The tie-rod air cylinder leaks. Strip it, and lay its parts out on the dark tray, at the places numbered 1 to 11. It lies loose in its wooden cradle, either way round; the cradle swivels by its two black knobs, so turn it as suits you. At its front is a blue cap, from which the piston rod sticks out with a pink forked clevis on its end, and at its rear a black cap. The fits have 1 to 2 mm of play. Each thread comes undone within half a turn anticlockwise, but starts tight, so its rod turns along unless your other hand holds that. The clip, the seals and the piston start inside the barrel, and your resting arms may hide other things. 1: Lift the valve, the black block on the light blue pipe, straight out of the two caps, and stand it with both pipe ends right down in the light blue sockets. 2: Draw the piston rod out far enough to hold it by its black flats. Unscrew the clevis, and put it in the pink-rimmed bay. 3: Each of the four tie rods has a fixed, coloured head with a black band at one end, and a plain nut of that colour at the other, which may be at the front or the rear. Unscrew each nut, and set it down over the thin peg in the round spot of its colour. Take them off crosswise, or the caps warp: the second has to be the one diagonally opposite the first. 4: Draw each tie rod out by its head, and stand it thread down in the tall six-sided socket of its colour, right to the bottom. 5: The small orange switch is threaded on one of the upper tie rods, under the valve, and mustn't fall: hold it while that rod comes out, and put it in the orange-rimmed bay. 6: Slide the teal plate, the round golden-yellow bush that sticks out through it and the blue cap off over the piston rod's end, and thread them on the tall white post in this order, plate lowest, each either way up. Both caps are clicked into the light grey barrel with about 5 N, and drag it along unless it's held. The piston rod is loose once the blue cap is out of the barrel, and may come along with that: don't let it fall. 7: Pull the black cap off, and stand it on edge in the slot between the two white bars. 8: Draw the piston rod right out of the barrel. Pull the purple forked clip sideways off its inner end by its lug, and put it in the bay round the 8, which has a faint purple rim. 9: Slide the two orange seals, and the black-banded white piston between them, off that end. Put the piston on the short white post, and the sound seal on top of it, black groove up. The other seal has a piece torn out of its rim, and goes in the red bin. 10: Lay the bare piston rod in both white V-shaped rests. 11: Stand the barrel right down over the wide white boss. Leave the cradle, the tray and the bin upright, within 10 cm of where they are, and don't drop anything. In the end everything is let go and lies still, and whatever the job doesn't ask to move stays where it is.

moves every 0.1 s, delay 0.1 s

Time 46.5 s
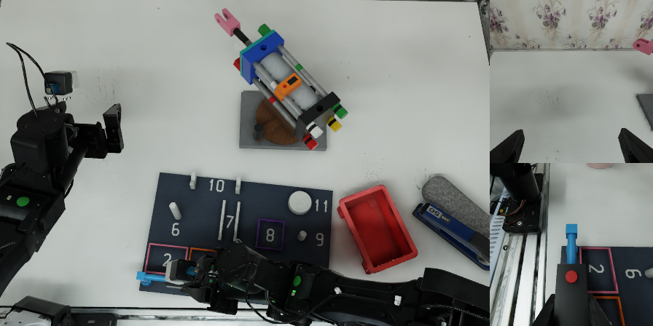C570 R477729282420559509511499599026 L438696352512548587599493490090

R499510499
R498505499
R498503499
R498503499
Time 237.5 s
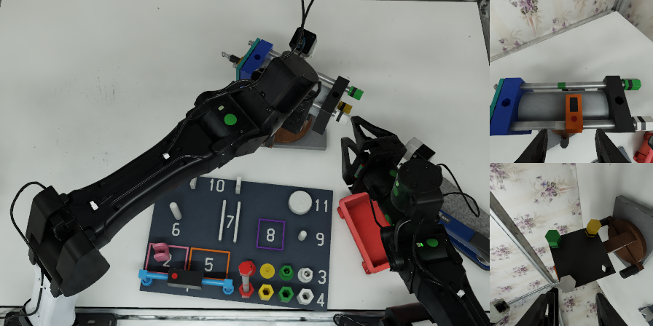C570 R549698342466528590481591464045 L525690358537566565587500450044

R499497501 L505506506
R498500503 L507509508499500500500
R497501505 L506512509
R496503507 L504512507
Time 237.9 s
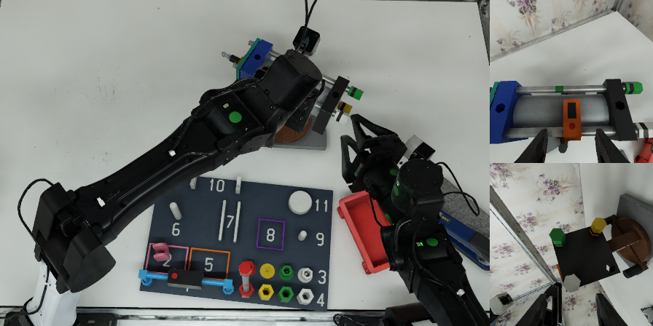C570 R549697343465527590481592465045 L527692360537567565587500450044

R496502508 L503513505
R496500509 L503512505
R496499508 L504514505
R496498505 L502515504
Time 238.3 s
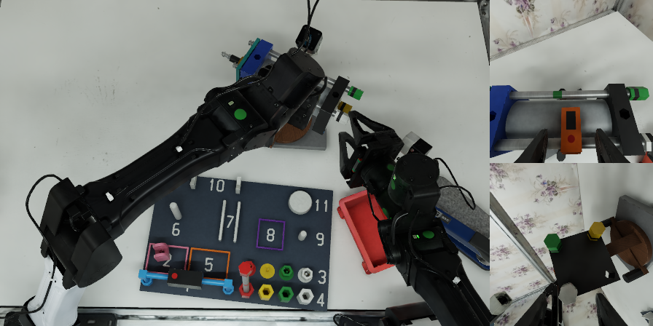C570 R548699345465527590481592465045 L528694362538566565587499450044

R496498505 L501516504
R496499505 L501515504
R496501505 L501513505
R496501505 L501509505
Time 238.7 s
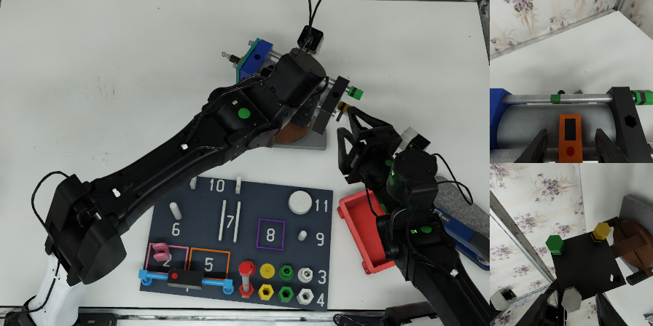C570 R548699347465527590481592465045 L529697363538566565587499450044

R496501505 L502503505
R496501506 L502496506
R497500504 L500497503
R498500502 L498501500498500503500
